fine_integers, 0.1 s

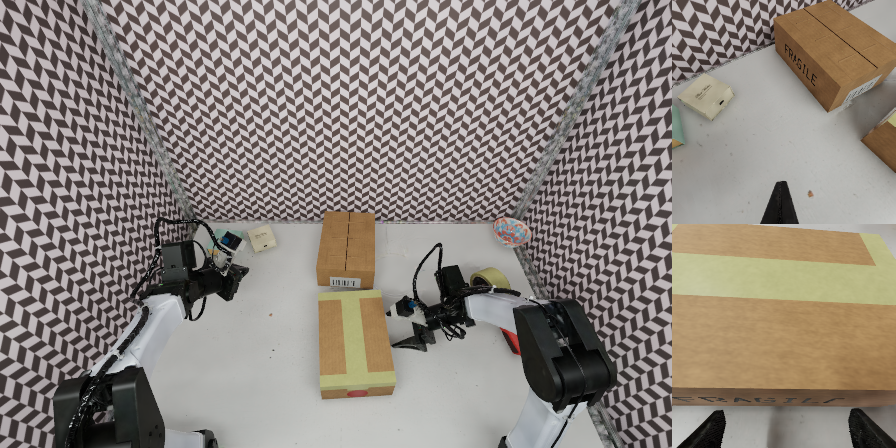R 299 -101 69, -3 84 -55, 99 8 7, 79. L 392 280 185, 68 -46 -57, -56 -83 -1, 0. Camera -91 28 856, 70 3 -72, 2 -100 -1
29939,-10097,6917,-15333,-17171,-9029,7868,39155,28011,18522,24570,-7601,12831,0

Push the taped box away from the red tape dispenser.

28567,-11132,4851,-16170,-17279,-7786,8000,39161,28011,18536,24569,-7626,12816,58
